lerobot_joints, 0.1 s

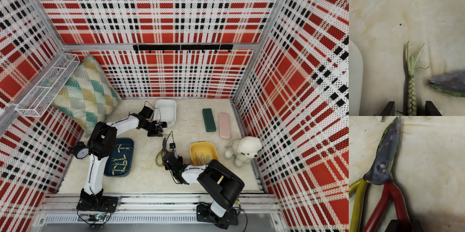R joints 52 97 33 17 22 29, 276 -50 14, 67 27 -69, 28 -96 -10, 13. L joints -22 131 95 -32 34 62, 436 32 21, 7 -63 -77, -100 -3 -7, 28. Camera -72 -103 892, 61 5 -79, 8 -100 0
{"right_j1.pos": 52.2, "right_j2.pos": 97.4, "right_j3.pos": 32.6, "right_j4.pos": 17.0, "right_j5.pos": 21.7, "right_j6.pos": 28.8, "right_grip.pos": 15, "left_j1.pos": -21.6, "left_j2.pos": 131.4, "left_j3.pos": 95.2, "left_j4.pos": -32.5, "left_j5.pos": 33.7, "left_j6.pos": 62.1, "left_grip.pos": 32}

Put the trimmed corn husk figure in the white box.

{"right_j1.pos": 52.2, "right_j2.pos": 97.4, "right_j3.pos": 32.6, "right_j4.pos": 17.0, "right_j5.pos": 21.7, "right_j6.pos": 28.8, "right_grip.pos": 0, "left_j1.pos": -22.6, "left_j2.pos": 133.1, "left_j3.pos": 95.1, "left_j4.pos": -30.6, "left_j5.pos": 32.6, "left_j6.pos": 60.8, "left_grip.pos": 32}
